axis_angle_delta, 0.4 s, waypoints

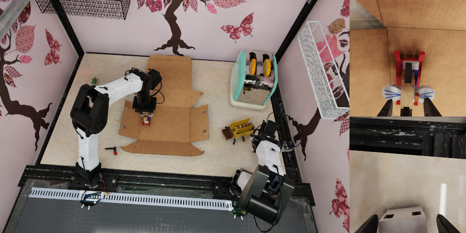R 149 -450 33, 11 -51 -85, -98 -19 -1, 67. L 319 116 58, -3 1 -100, 0 -100 -1, 36. Camera -184 -35 915, 50 1 -87, 6 -100 2

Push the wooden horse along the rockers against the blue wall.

right position: 0.0 0.4 -0.9; rotation: 0.87 0.21 0.44 2.4; gripper: 6.8
left position: 0.5 -0.1 -0.3; rotation: 0.05 -1.00 -0.07 0.8; gripper: 3.7
